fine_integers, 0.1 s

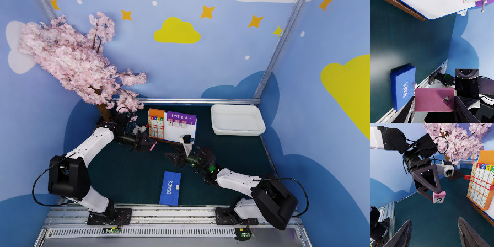R 244 13 223, 42 90 -5, 85 -41 -34, 59. L 289 118 193, -1 -86 -51, 10 -50 86, 49. Camera -135 -51 894, 63 -1 -78, 0 -100 1
24444,1270,22349,-16425,-6833,-12547,5870,28928,11768,19314,21004,1041,-725,4917

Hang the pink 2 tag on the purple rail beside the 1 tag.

24180,1464,22338,-16288,-6889,-12569,5860,27173,8703,22902,19838,875,-1913,776
